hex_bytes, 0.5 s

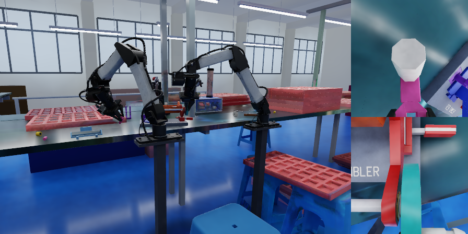R 66 179 1217, -7 93 37, 99 2 16, 10. L -302 225 1192, 40 80 44, 33 -58 74, 23. Camera 288, 0 18 98, 100 0 0

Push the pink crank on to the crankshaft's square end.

7FE800804800800800FFF63D8F88857D961F442FFF
